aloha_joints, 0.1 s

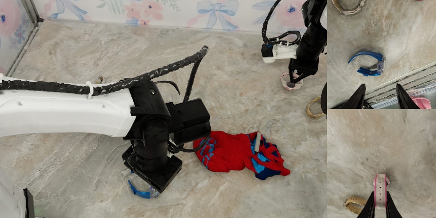R joints -1 148 143 -83 0 -78, 502 -319 54, 3 0 -100, 97 -24 3, 14. L joints -64 94 69 -64 -1 -33, 128 47 91, 0 -1 -100, -53 -85 1, 49. Camera -121 -3 674, 60 7 -80, 11 -99 0
[-1.119, 1.643, 1.197, -1.113, -0.010, -0.569, 0.54, -0.021, 2.586, 2.490, -1.449, -0.003, -1.358, 0.15]

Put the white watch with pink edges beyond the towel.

[-1.119, 1.643, 1.197, -1.113, -0.010, -0.569, 0.52, -0.021, 2.595, 2.498, -1.457, -0.002, -1.356, 0.07]
